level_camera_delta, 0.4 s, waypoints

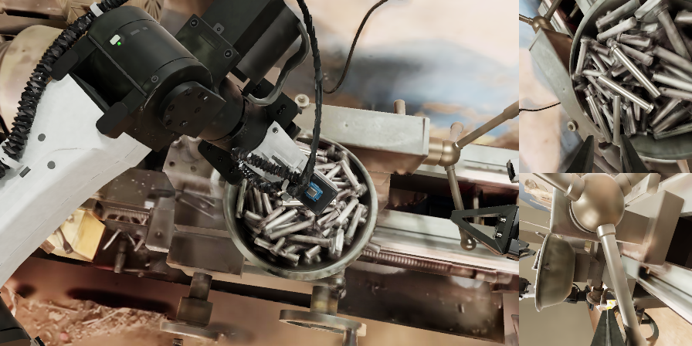R 284 577 174, -87 28 40, 36 92 15, 0. L 21 444 218, 43 89 16, -64 42 -65, 24. Camera 713, -1 92 39, 100 1 0

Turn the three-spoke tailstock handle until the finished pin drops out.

R498533500488494500500 L500500500500500500499
